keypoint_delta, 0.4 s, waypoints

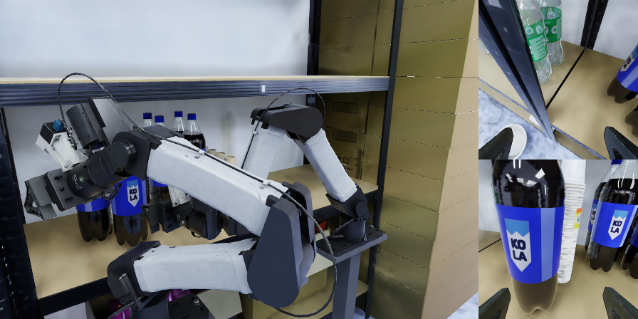R -192 311 753, -72 0 69, 69 -7 72, 91. L -331 220 554, -80 47 38, 43 1 90, 92. Camera 437, 0 26 97, 100 0 0

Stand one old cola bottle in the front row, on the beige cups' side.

R484483473496493495502503503 L500500500504499505498499497
